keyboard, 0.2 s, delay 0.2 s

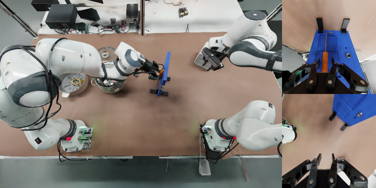R 438 655 436, 0 100 0, -51 0 86, 40. L 132 713 407, 76 64 -15, 17 2 98, 44. Camera 935, -1 94 35, 100 1 0

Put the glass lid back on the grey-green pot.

L> a21 r17 w5
